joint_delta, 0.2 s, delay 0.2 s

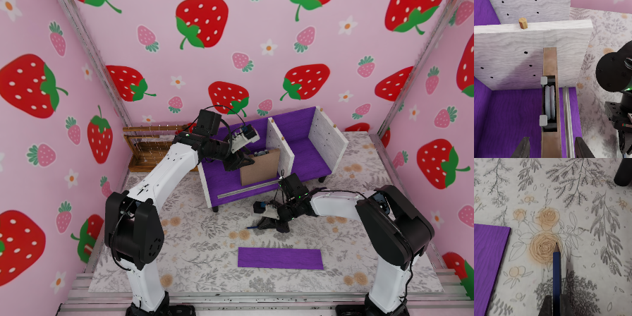R joints 32 108 57 -14 -42 -53, 273 -4 33, -8 73 -67, 100 9 -3, 6. L joints -21 108 98 -40 39 41, 415 34 233, 25 -77 -59, -96 -27 -5, 37. Camera -94 55 836, 64 2 -77, 0 -100 -3

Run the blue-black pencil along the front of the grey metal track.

R435413477490423697494 L499514488484485496501
